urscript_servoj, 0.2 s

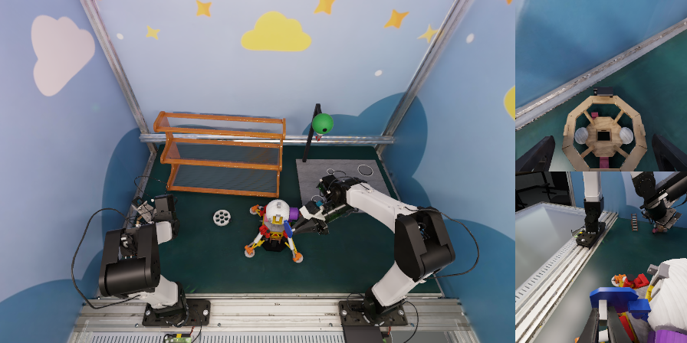R joints 20 95 65 -66 -70 -98, 200 -60 185, -36 87 -34, 92 38 0, 6. L joints 11 88 29 9 -37 -32, 296 466 59, 40 69 -60, 85 -53 -3, 92. Camera -138 74 882, 64 -2 -77, 0 -100 2
servoj([0.3513, 1.6591, 1.1386, -1.1438, -1.2250, -1.7018]) # right
rq_move(237) # right
servoj([0.1949, 1.5283, 0.5088, 0.1648, -0.6457, -0.5541]) # left
rq_move(3) # left

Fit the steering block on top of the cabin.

rq_move(255) # right
servoj([0.2203, 1.5786, 0.5135, 0.2437, -0.6214, -0.5134]) # left
rq_move(0) # left
